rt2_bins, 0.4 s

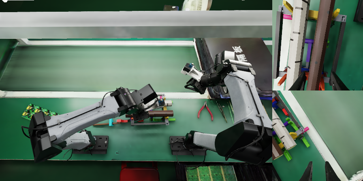R 279 -253 181, 21 44 -88, 84 -54 -7, 24. L 145 -24 150, 5 -30 -95, -98 -20 1, 46. Camera 3 5 773, 38 2 -92, 1 -100 -2

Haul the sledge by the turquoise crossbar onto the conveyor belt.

0 128 128 128 128 128 128 190 129 158 130 118 126 187 131
